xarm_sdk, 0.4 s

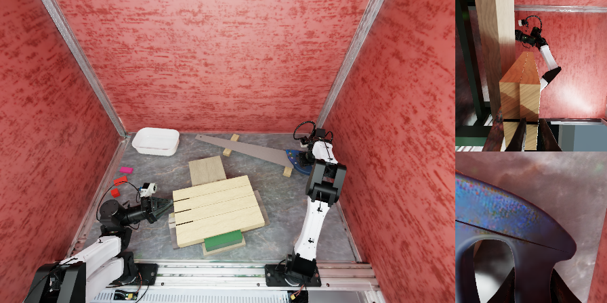R 511 -476 30, 31 -12 -94, 10 -98 16, 28. L 203 152 187, 35 -94 1, 3 2 100, 12. Camera -124 -61 885, 64 0 -77, 1 -100 0
right.set_servo_cartesian([511.0, -476.0, 30.5, 170.4, -17.0, 8.5])
right.set_gripper_position(266)
left.set_servo_cartesian([203.0, 152.3, 187.0, 89.6, 1.8, 20.3])
left.set_gripper_position(113)

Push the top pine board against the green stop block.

right.set_servo_cartesian([510.7, -476.1, 30.8, 170.4, -17.0, 8.5])
right.set_gripper_position(3)
left.set_servo_cartesian([201.1, 151.4, 188.0, 89.4, 1.5, 19.8])
left.set_gripper_position(116)
